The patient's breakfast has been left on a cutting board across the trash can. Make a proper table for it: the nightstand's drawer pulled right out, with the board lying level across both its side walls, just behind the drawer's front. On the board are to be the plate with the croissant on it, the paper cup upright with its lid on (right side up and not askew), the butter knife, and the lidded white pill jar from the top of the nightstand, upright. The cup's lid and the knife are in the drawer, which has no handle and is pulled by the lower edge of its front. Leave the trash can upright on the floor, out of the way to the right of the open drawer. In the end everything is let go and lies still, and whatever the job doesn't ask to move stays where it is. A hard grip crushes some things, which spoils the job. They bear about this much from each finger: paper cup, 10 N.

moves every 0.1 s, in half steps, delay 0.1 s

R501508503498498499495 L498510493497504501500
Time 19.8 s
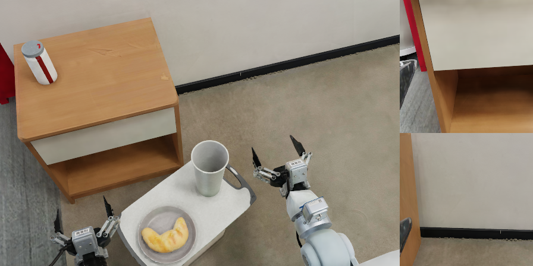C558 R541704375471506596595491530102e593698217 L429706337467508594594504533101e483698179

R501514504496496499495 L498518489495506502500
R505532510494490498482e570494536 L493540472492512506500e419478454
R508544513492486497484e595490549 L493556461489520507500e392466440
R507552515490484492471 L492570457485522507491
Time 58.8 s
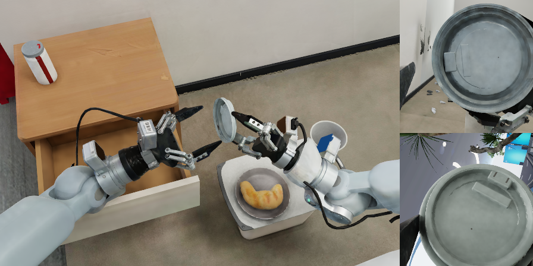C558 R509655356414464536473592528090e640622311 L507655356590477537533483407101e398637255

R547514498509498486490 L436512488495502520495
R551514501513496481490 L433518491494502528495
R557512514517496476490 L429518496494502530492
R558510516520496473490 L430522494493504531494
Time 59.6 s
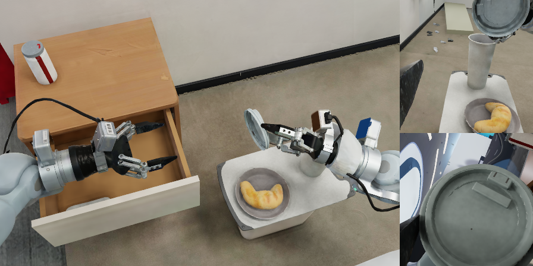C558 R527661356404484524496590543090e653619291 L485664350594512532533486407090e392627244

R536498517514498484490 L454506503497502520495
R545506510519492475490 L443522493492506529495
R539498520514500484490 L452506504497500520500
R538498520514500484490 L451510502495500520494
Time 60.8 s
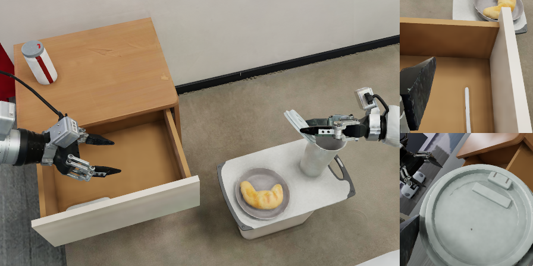C558 R550668360403522513525568569090e659624272 L455676347577560520532490406072e391617242

R535496515514498484490 L458508500495502520495
R547508510519494475490 L439524491492504529495
R535496515514498486490 L456510499495500520500
R534498512511498487490 L459514496496502518495
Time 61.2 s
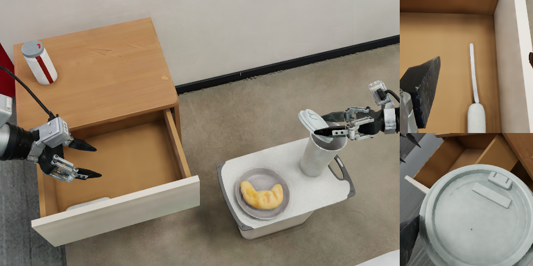C558 R559670363407535514532556577090e660626269 L444680346566574515532491406066e392612244

R545508510516494478490 L445530489493504527500
R538500513514496484490 L457520495495502520500
R538498513515496482490 L463520495496502518500
R549508511518494474490 L453534490494502523500
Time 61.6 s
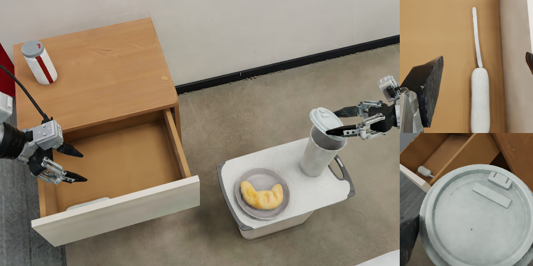C558 R566672363412545514536545582090e660626268 L436685344555583511530492405063e393609246

R558504516520494473490 L463528491496502518500
R558504516523494472490 L477520494498502512500e506478506
R554506515522494474490 L486510497e506478506
R547508512519492475490 L494502498
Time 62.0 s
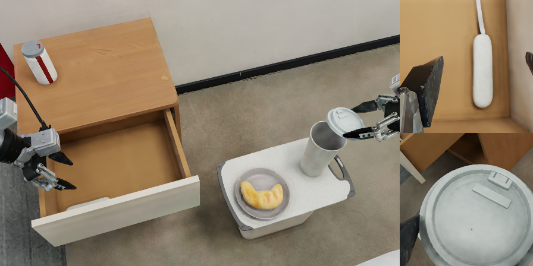C558 R578676366422561517539524589090e660627266 L430690342546589508530493405063e394607247

R523506506512496485490
R514512503510496489490
R515526501512494485490
R510522501509496486490 Le505482504
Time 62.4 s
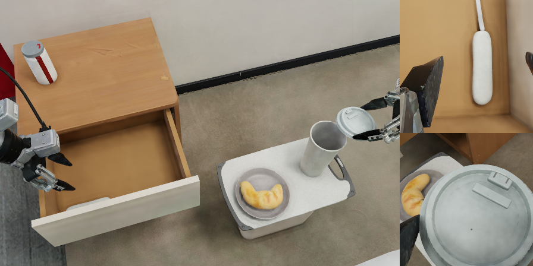C558 R584679368430569521538510592090e661627265 L430691342545589507530493405063e394606247

R503518499505498491490 Le507480505
R499516497505498493490
R499516497505498493490
R499514497504496495490e501488498
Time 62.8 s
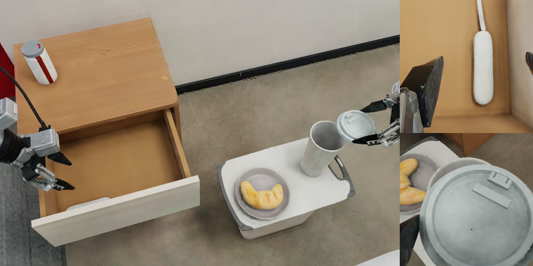C558 R585683368435572523537504593090e661627264 L430690342545589508530493405063e394604248

R499514497503498497490e501488498
R498514499504498495490
R495512496504496495490 Le506482506
R496506499 Le508480507
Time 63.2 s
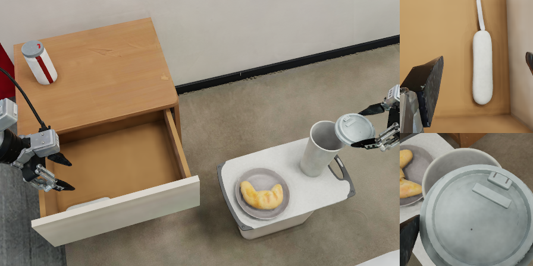C558 R586686368437574524536500593090e661625264 L430691342545589508530493405062e395603248

R498502499
hold
hold
hold
hold
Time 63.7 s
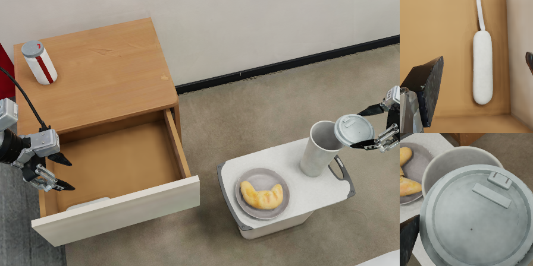C558 R585686368437574524535500594090e661625264 L429691342545589508530493405062e395601248

hold
hold
hold
hold
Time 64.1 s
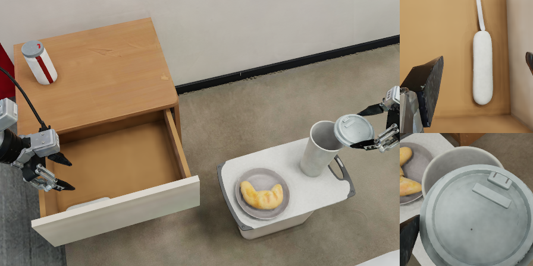C558 R585686368437574524535499594090e661625264 L430691342545589508530493405062e395601248

R489502500504500508490
R480504502505500515490
R473508499508502524490
R466508501512502532490
R471514498510502531490
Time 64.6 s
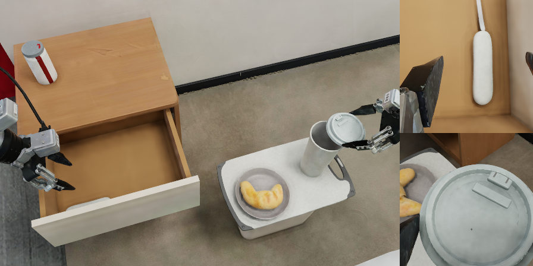C558 R579686369427563528535498594090e661626262 L430691342545589508530493405062e395601248

R474516501508502526490
R487518502504502514490
R496520501
R492510506
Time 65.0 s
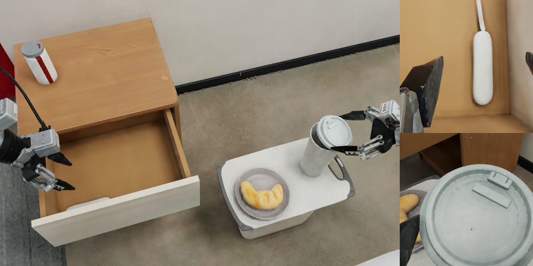C558 R575689369419550531536499593090e661626262 L430691342545589508530493405062e395601248

R489506507
R487502506499500497490
R488502504498500493490
R488500504496500488490
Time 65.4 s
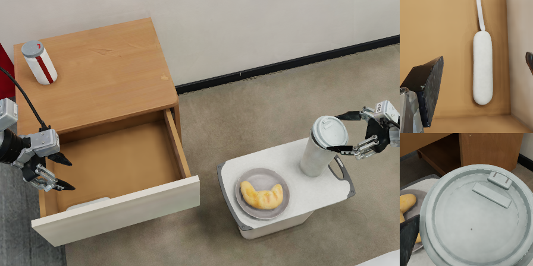C558 R573691370420552531536499593090e661625264 L430691342545589508530493405062e395601248

R488498504495500485490
R488498504495500483490
R490498503494498481490
R493500502494498481490
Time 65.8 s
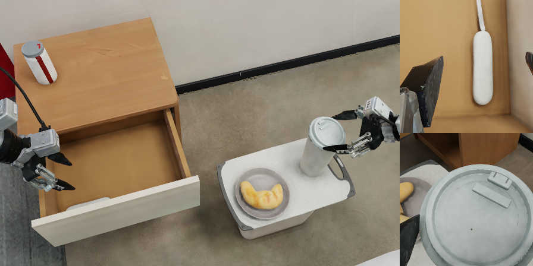C558 R572692370427562529536499593090e660625267 L430691342545589508530493405062e395601248

R492502504495500479490
R495504502492500480490
R494502500494498481490
R503500499499500491490
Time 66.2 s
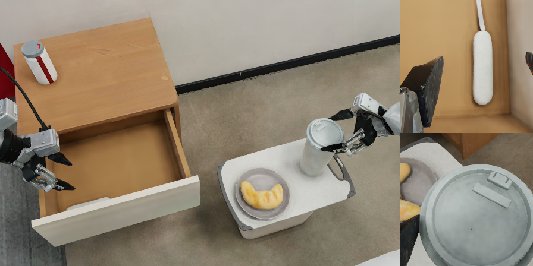C558 R571694370438574524536499593090e660624272 L430691342545589508530493405062e395601248

R503498497
R510502497501500504490
R508506496501500504490
R511508500
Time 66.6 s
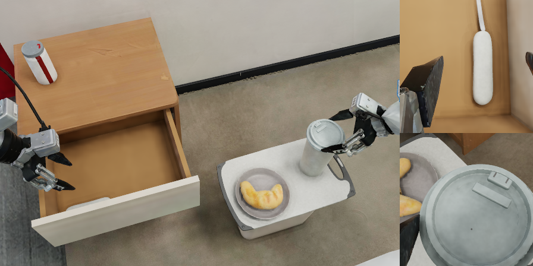C558 R572694370438575524535499594090e659623272 L430691342545589508530493405062e395601248

R506506500
R504506499
R504504499
R504504499
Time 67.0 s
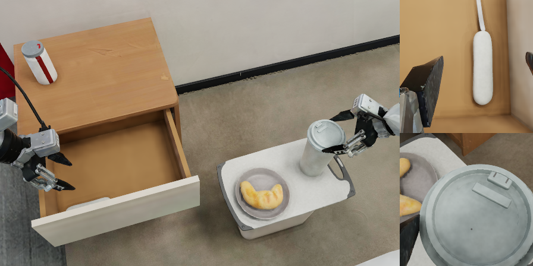C558 R572695370437574524535499594090e660624271 L430691342545589508530493405062e396601249

R504506499
R504504499
R504504499
R504504499
R504504499
R504504499500502500506 L504508501498500499500
R504504499 L505516504
R503504499500500500514 L511536504494502498490
R503504499 L513550505492504497490
R503500499500500500508 L516566503491504497487
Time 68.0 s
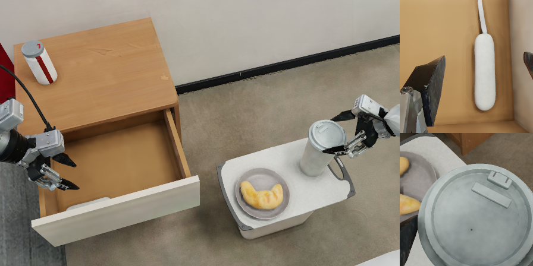C558 R573696369437574525535499594096e660624271 L431695343546589506529491405057e397603252

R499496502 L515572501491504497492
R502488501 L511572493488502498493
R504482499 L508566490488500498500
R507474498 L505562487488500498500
